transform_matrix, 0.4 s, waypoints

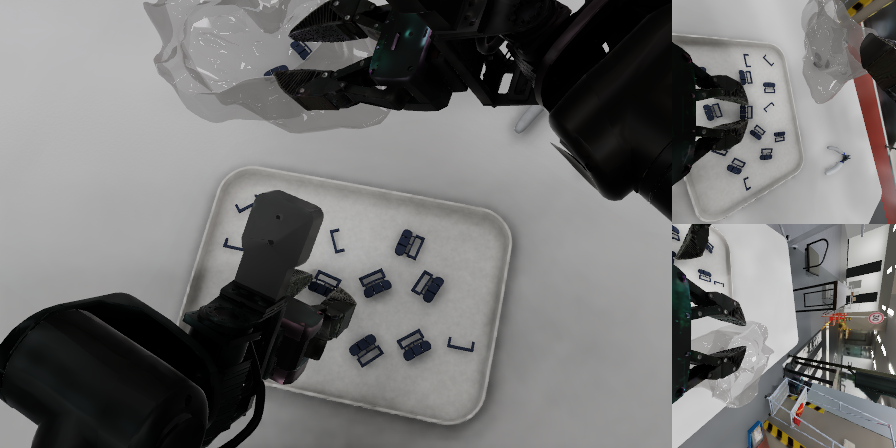R 593 95 162, 30 82 -48, 95 -31 6, 37. L 417 76 24, 52 -23 -82, -42 -91 0, 27. Camera 152 -6 852, 37 8 -92, 3 -100 -7
right matrix: 0.102 0.948 0.300 0.593 0.476 -0.311 0.822 0.095 0.874 0.059 -0.483 0.162; gripper: 0.037
left matrix: 0.747 -0.416 0.519 0.417 -0.343 -0.910 -0.235 0.076 0.569 -0.002 -0.822 0.024; gripper: 0.027

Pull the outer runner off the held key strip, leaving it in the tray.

right matrix: 0.048 0.981 0.190 0.551 0.485 -0.189 0.854 0.079 0.873 0.051 -0.485 0.151
left matrix: 0.686 -0.549 0.478 0.417 -0.447 -0.836 -0.319 0.075 0.574 0.006 -0.819 0.030; gripper: 0.017
